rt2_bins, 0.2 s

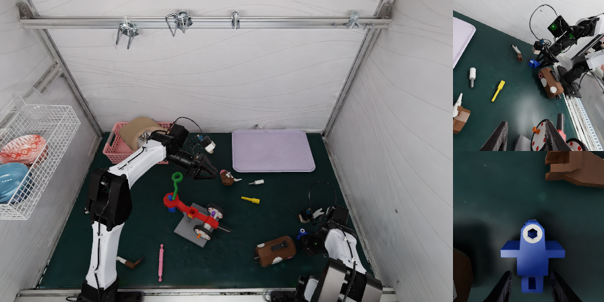R 179 -360 21, 26 8 -96, 24 -97 -2, 43. L 372 -19 193, -27 -90 -35, -88 8 47, 38. Camera -125 -61 900, 65 -1 -76, -1 -100 0

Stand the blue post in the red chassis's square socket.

0 128 128 128 128 128 128 132 128 128 128 128 128 128 151
